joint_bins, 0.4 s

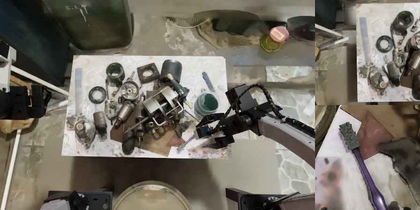R joints 22 102 50 -32 -43 -82, 228 -95 22, -19 65 -73, 96 28 0, 69. L joints 12 77 99 -84 6 11, 276 350 309, 48 -1 -88, -2 -100 1, 93. Camera 125 50 778, 27 1 -96, 1 -100 -1

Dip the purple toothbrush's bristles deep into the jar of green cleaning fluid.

128 130 127 129 128 128 186 128 128 128 128 128 128 255
